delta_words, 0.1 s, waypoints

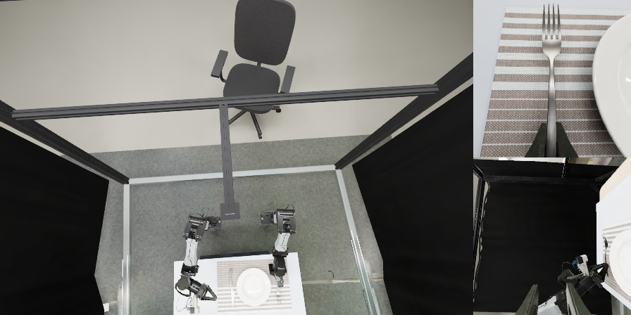R -114 1473 -268, 90 -1 -44, -1 100 -4, 29. L 248 1724 -198, 2 74 -67, -100 -2 -5, 11. Camera 1758, 0 95 32, 100 0 0

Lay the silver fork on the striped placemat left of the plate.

R left 3 down 18 near 1 tipaway 3 tipright 1 open 1 L right 2 down 9 near 2 tipaway 1 tipright 1 close 6
